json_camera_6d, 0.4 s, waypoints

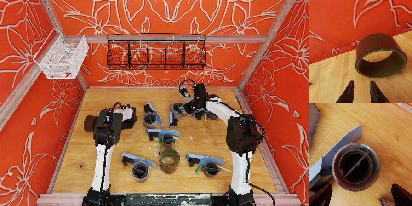R 191 33 1033, -37 20 91, 78 -46 42, 93. L -314 143 955, -96 15 22, 11 -53 84, 26. Camera 894, 0 -64 -77
{"right": {"position": [0.191, 0.033, 1.033], "rotation": [-0.504, -0.864, -0.019, 0.779, -0.464, 0.421], "gripper": 0.093}, "left": {"position": [-0.314, 0.143, 0.955], "rotation": [-0.243, -0.836, -0.492, 0.107, -0.528, 0.843], "gripper": 0.026}}

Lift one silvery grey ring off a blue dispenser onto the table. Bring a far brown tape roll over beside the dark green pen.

{"right": {"position": [0.186, 0.035, 1.033], "rotation": [-0.513, -0.858, -0.021, 0.767, -0.469, 0.438], "gripper": 0.093}, "left": {"position": [-0.317, 0.143, 0.947], "rotation": [-0.214, -0.873, -0.439, 0.102, -0.467, 0.878], "gripper": 0.026}}
